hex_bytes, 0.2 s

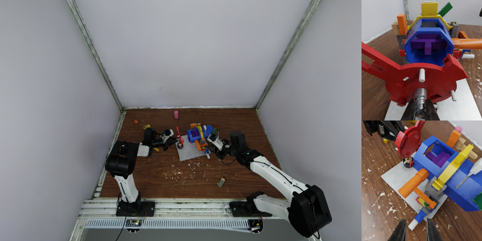R 164 748 418, -62 60 50, 56 -11 82, 27. L -49 810 508, 91 27 32, 33 4 -94, 15. Camera 910, -1 77 64, 100 2 0

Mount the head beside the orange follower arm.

800800800800800800B998188108678017FC808FFF
